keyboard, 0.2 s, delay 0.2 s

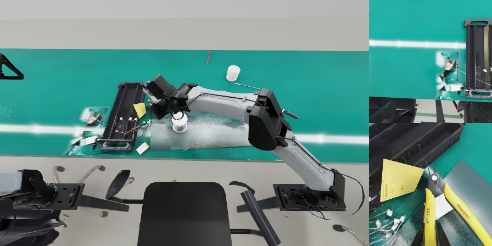R -127 546 422, -47 77 43, 69 1 72, 16. L -519 287 343, 1 89 45, 100 0 -2, 95. Camera 597, -1 85 53, 100 1 0

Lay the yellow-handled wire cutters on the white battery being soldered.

R> r1 w1 x16
